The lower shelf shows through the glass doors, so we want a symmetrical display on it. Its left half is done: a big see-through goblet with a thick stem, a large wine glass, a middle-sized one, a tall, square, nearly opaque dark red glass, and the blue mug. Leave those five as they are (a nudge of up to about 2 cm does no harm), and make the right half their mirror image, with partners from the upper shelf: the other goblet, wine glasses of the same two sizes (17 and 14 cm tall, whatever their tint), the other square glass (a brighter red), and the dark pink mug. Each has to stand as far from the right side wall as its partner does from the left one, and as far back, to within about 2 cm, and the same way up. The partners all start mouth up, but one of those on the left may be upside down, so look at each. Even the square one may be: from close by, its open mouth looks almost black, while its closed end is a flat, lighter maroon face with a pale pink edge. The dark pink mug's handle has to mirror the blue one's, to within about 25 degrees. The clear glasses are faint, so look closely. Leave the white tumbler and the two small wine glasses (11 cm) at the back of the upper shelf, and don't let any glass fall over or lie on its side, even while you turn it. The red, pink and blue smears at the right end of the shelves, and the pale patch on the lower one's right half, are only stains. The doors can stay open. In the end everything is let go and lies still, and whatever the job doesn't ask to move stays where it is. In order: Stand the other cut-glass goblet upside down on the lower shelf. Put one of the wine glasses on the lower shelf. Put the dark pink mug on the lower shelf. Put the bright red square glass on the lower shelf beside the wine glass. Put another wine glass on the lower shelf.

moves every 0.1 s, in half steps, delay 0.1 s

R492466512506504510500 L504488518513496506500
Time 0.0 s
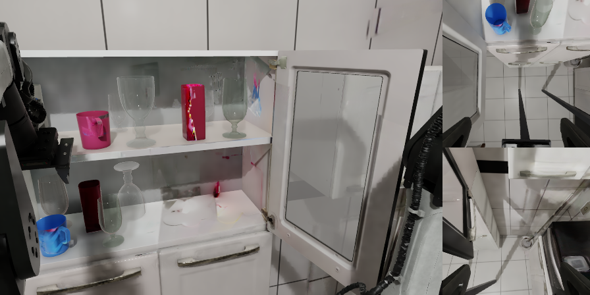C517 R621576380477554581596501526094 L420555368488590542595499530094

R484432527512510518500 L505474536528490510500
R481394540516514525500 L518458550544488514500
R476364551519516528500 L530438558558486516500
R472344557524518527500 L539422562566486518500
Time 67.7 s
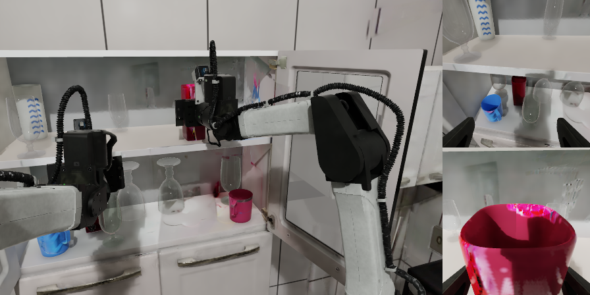C517 R478537457457498590590503543089 L422558401450516585586499551087

L380414507504462501500
L395430521502472501500
L405436528504480501500
L432448529504490501500
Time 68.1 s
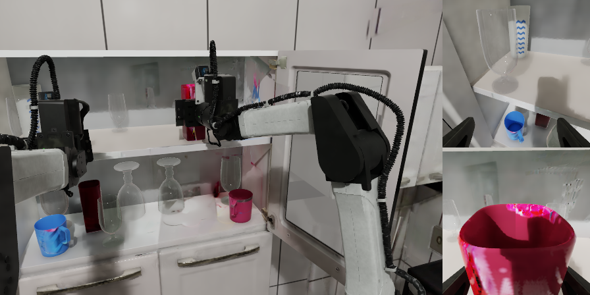C517 R478537457457498590590503543089 L402548406435515575575498566087

L451456526504496501500
L480458513508500502500
L495454503509502505500
L502456494509502505500
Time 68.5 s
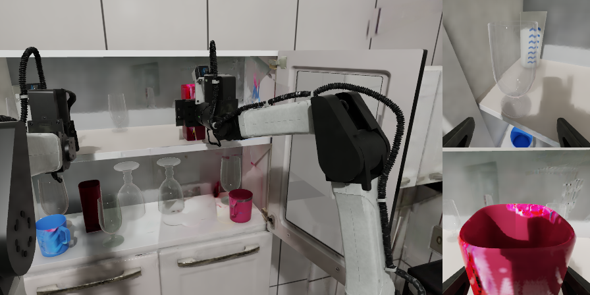C517 R478537457457498590590503543089 L396547409432515572573498569087

L503454495509502505500
L503454495509502505500
L503454495509502505500
L502456494509502505500
L502456494509502505500
L503462495509502505500
L502472494507502504500
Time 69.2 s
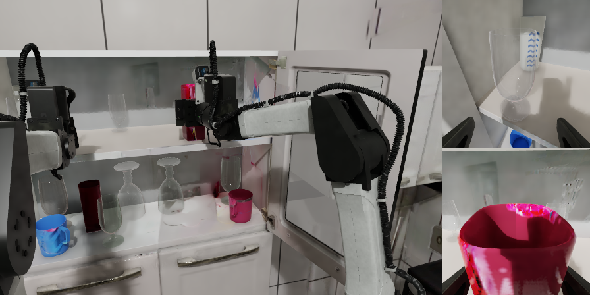C517 R478537457457498590590503543089 L396544410433513573573498568087

L502480492
L502480492
L500480492
L500484494
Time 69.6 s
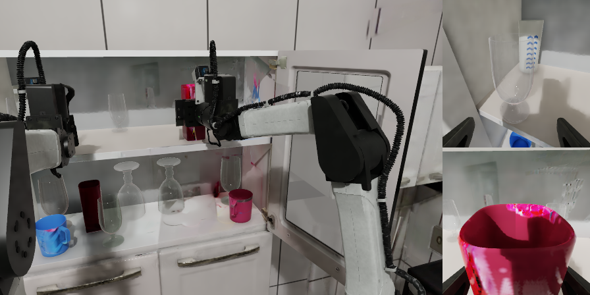C517 R478537457457498590590503543089 L396542409433512573574497568087

L499492498
hold
hold
hold
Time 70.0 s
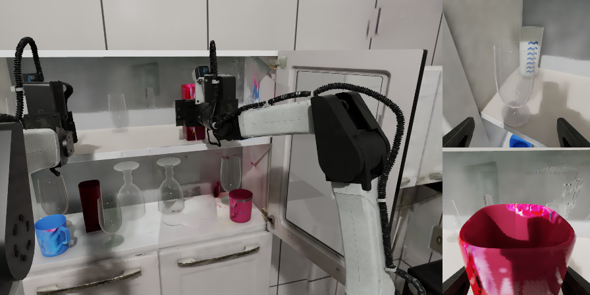C517 R478537457457498590590503543089 L396541409433510573574497568087

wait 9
R500498500500500500460
R500498500500500500460
R500498500500500500460
R500498500500500500460
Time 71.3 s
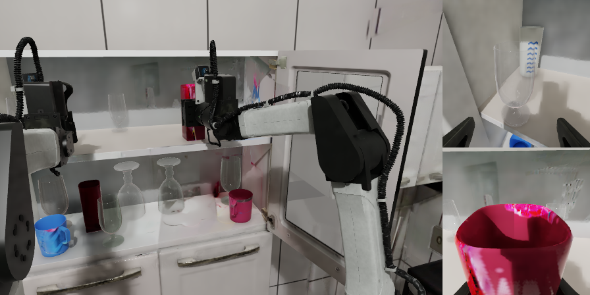C517 R478537457457498590590503543058 L396541409433510573574497568087

R500498500500500500460
R500498500500500500460
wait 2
R503464497507500506490
R508432494512500509490
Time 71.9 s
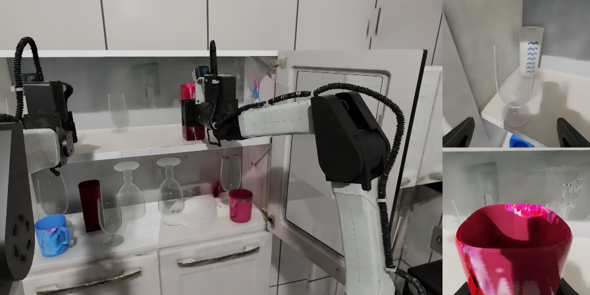C517 R478537457457498590590503543058 L396541409433510573574497568087

R505442495508500508490
R505450497508500508490
R503460497508500508490
R502466499508500508490
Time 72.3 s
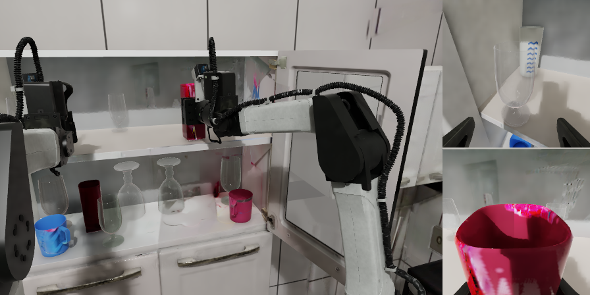C517 R478537457457502590590502543058 L396541409433510573574497568087

R502468499509500506490
R501474498507500506490
R500480500507500506490
R500480500507500506490
R500478500507500506490
R500478500507500506490
R500478500507500506490
R500478500507500506490
R500478500507500506490
R500480500507500506490
R500480500507500506490
R500480500505500505490
R500480500505500505490
R500480500505500505490
R500480500505500503490
R500482500505500503490
R500484500505500503490
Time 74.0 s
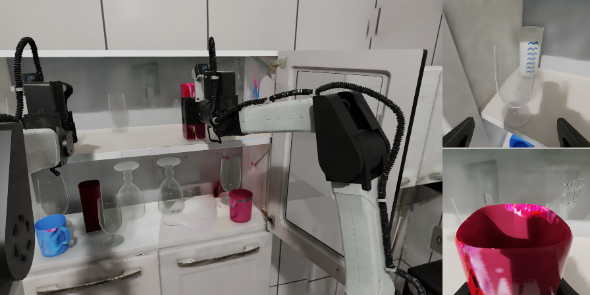C517 R478536457457500590590502543058 L396541409433510573574497568087

R500490500
R500496500
hold
hold
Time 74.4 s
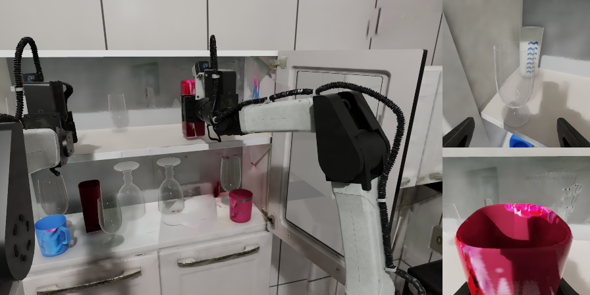C517 R478534457457498590590503543058 L396541409433510573574497568087

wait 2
R512506480498508499490
R522510458497514497490
R535500424496520499490
R548486391498524499490
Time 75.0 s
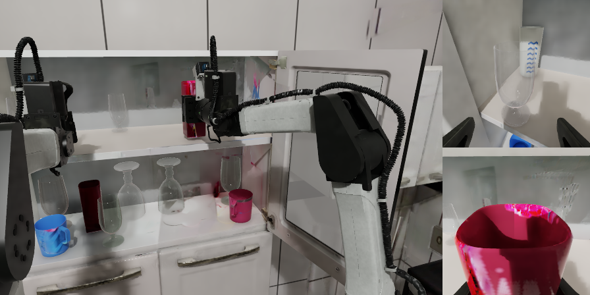C517 R480537455461500592592502539058 L396541409433510573574497568087

R559466365507526504490
R570470357512528508490
R571512374512530509490
R566554394512530508490
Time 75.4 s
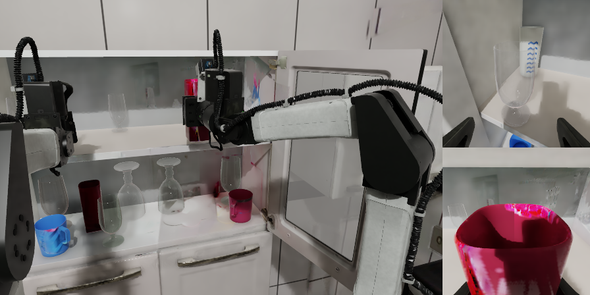C517 R485531433468493594594504533058 L396541409433510573574497568087

R551604425507528504490
R540634444504526501490
R535642464504522501490
R530640475505520503490
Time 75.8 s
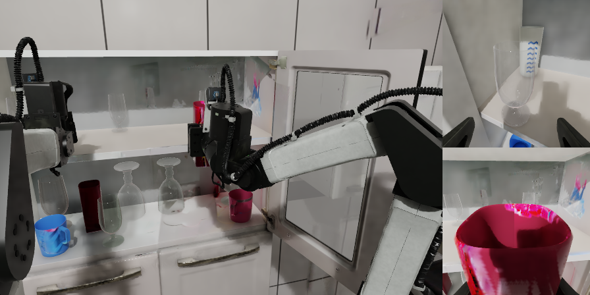C517 R490549423477489597597505523058 L396541409433510573574497568087

R523646490506520502490
R519652497502518499490
R521646516503518497490
R525636532503520497490
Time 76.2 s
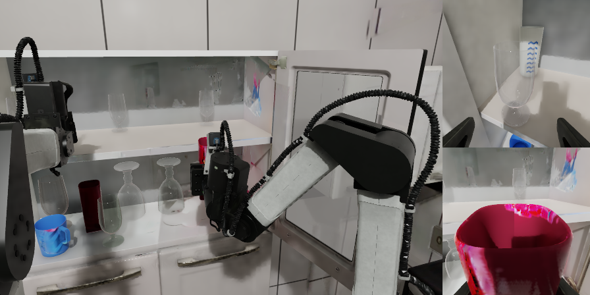C517 R491572425486488598599504515058 L396541409433510573574497568087

R515624554501518496490
R507614574498518493490
R493602595492516490490
R483600607487512486490
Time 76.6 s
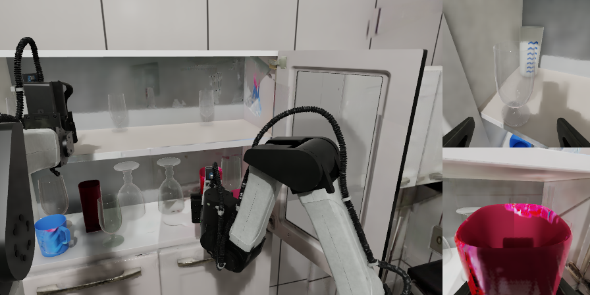C517 R491593437495489599600501505058 L396541409433510573574497568087

R480594613483508487490
R477600616477506486490
R478598618471506484490
R478596620467508483490
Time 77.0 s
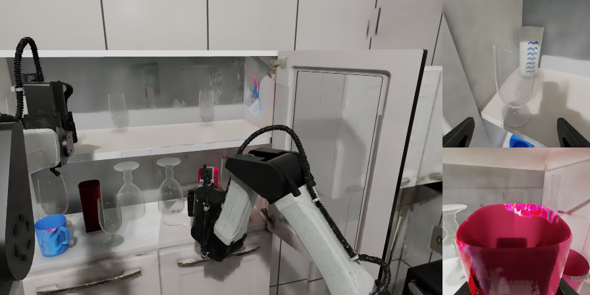C517 R488599458503488599600504497058 L396541409433510573574497568087

R480590613467506485490
R482586605467506485490
R487584579469504485490
R490580559472504488490
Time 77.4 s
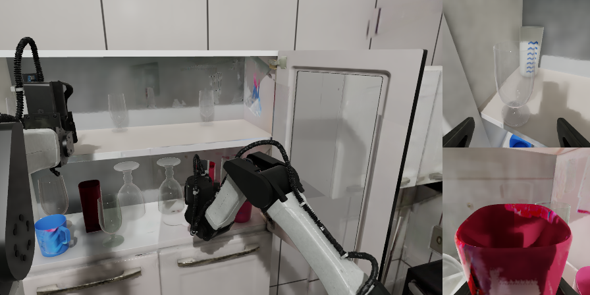C517 R486601475508492599600505492058 L396541409433510573574497568087

R492576529480502490490
R494570509487500494490
R497556497489498495490
R498538493489500495490
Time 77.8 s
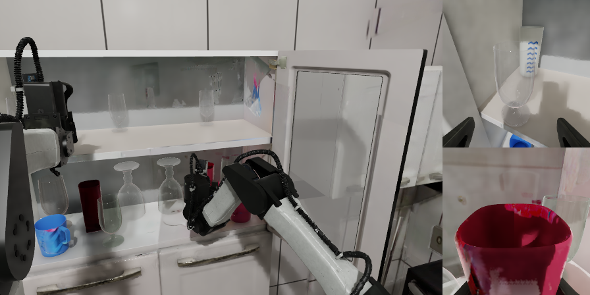C517 R485606481510495599599504491058 L396541409433510573574497568087

R498524493493500496490
R498520493493500496490
R498520493493500496490
R498522493493500496490
R498522493493500496490
R498522493493500496490
R500520494493500496490
R502520494493500496490
R503520497493500496490
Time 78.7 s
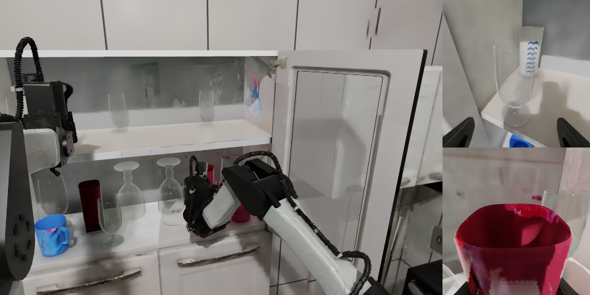C517 R485607481510495599599504491058 L396541409433510573574497568087

R503520497493500496490
R503518497493500496490
R503516497493500496490
R503510497
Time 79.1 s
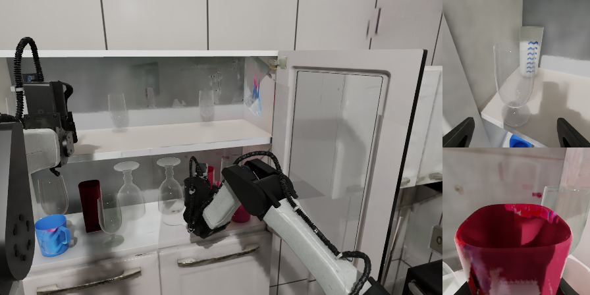C517 R485609481510498600600503491058 L396541409433510573574497568087

hold
hold
hold
R500498500501500498531
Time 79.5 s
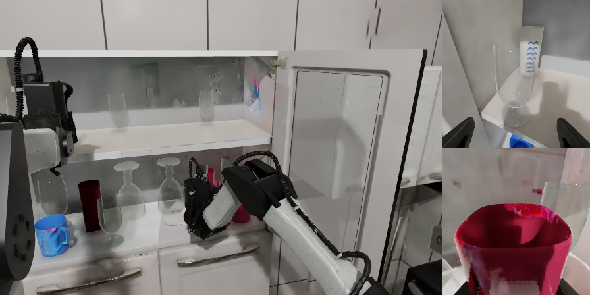C517 R485610481510498600600503491058 L396541409433510573574497568087

R500498500501500498531
R501498498501500498527
hold
hold
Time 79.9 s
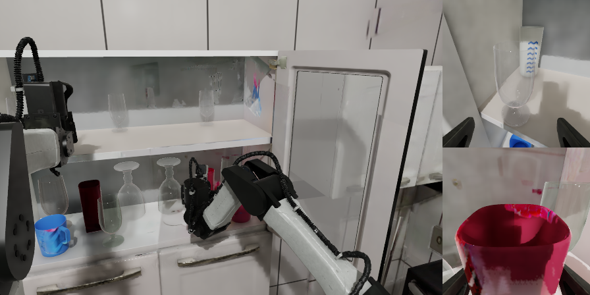C517 R485610481510498600600503490087 L396541409433510573574497568087

hold
R500486471501504502500 L486494521502502501500
R501478442505506505500 L470486542504504501500
R498478446505506505500 L471482540506504502500
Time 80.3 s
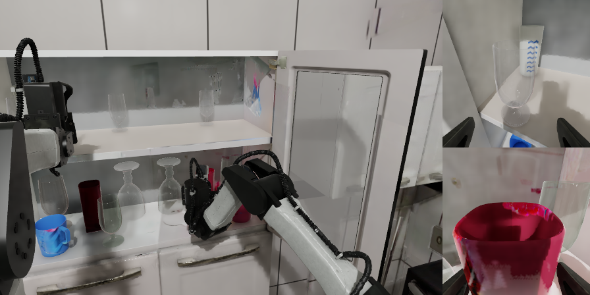C517 R487609478510499599599502490087 L394543411433512573574497568087

R491478435506506508500 L469470539509504505500
R491488427504504507500 L469462539511504505500
R499498427501506504500 L468456541512502508500
R500492423501502504500 L471462538511502507500
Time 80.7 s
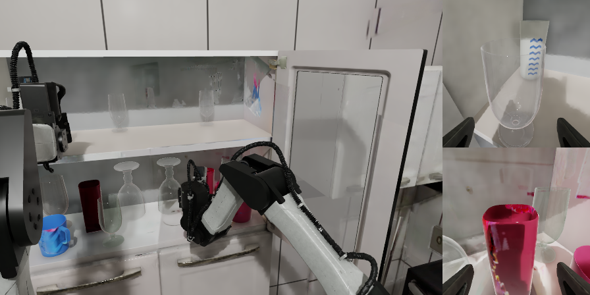C517 R484607467510497599599504490087 L388543418433512573574497568087

R503486420499498504500 L475468531509502506500
R509484420499496504500 L476468527509502506500
R509474420497486503500 L485474517505500503500
R511470420494478500500 L496484507503500503500
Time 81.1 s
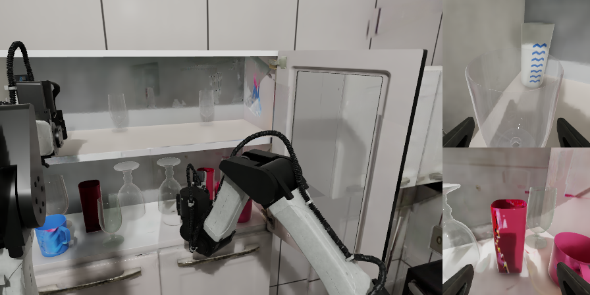C517 R485604455507499600600502493087 L384543421433512573573497568087

R508476434492476500500 L501486502
R517476445486474498500 L502488501
R528486452479472492500 L502486501
R532506457475474487500 L502486501
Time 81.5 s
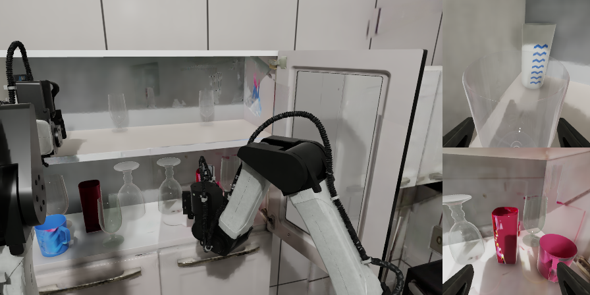C517 R491595442495502600600502505087 L383543422433512573573497568087

R535502464473474486500 L502486501
R541504470471474486500 L502486501
R543510470471476484500 L502486501
R543502472473474486500 L504488501
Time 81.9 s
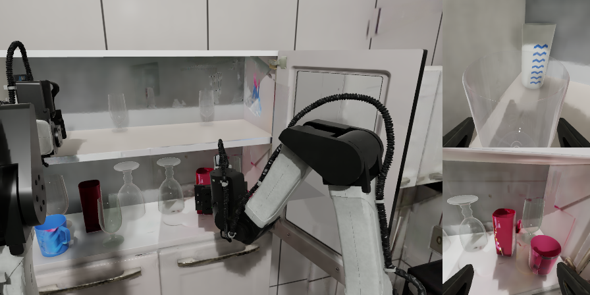C517 R499586436484508598599501516087 L383543422433512573573497568087

R540500474472472488500 L502488501
R540504474470474488500 L502488501
R535494478474476489500 L502490501
R527496483478478490500 L502490501
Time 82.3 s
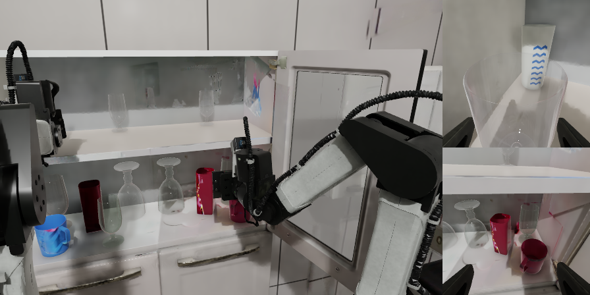C517 R508576432475512596597502525087 L383542422433511573573497568087

R522502487480482488500 L500492500
R515510492482486489500 L500494500
R507508498486488490500 L500494500
R503500503489492493500
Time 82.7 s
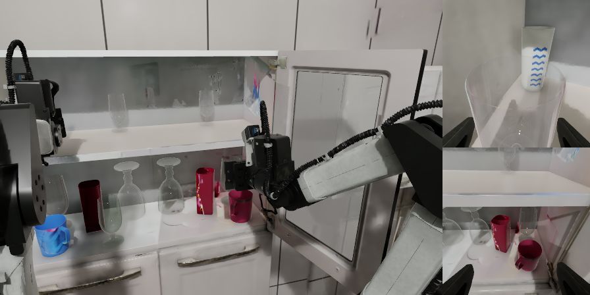C517 R512572430469516594595502531087 L383542422433510573573497568087

R505492505493494494500
R504482507497496497500
R503476511
R501474513
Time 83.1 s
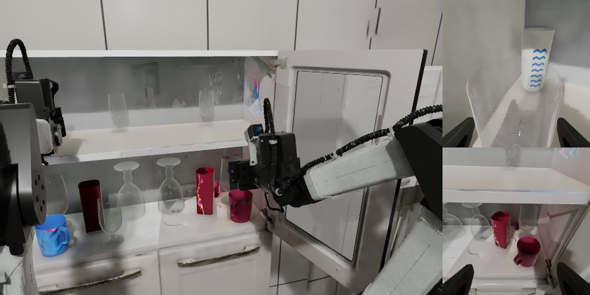C517 R514572429468518593595502533087 L383541422433510573573497568087

R501476513501498498500
R499482510
R500484515502500501500
R497484518503504505500
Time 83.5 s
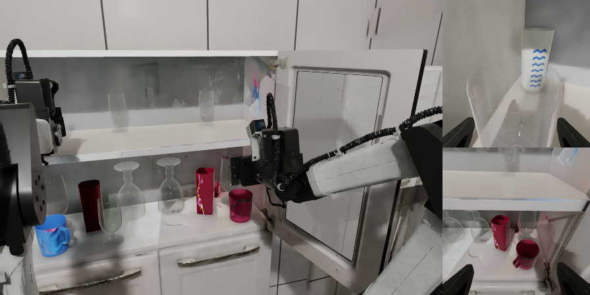C517 R515569430467517593594502533087 L383541422433510573573497568087

R497486518
R495486517
R495486517
R495486517
R495486517
R495486517
R496488515
R497496512
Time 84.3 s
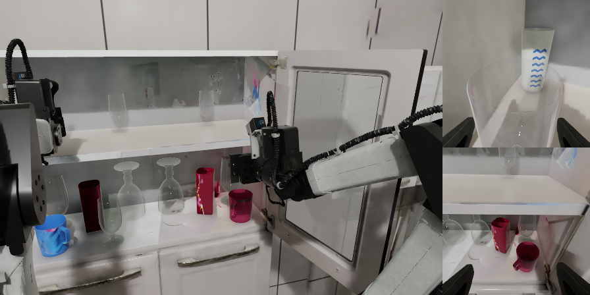C517 R514567431467515593594503533087 L383541422433510573573497568087

R500500506
R503502505
hold
hold
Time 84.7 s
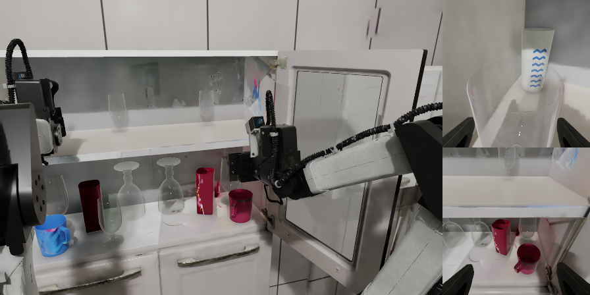C517 R514567432467515593595504532087 L383541422433510573573497568087

hold
hold
hold
L500502500498500499460
L500502500498500499460
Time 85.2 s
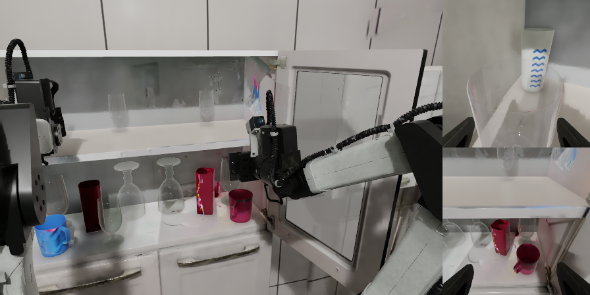C517 R514567432468515593595504532087 L383541422433510573573497568078

L500502500498500499460
L500502500498500499460
L500502500498500499460
L500502500498500499460
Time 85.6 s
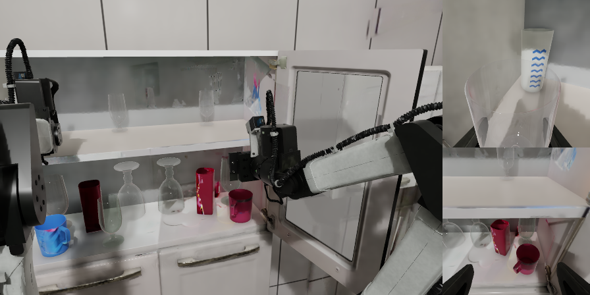C517 R514567432468515593595504532087 L384541422433510574574497568058

hold
hold
L501486498
L499470498496500499490
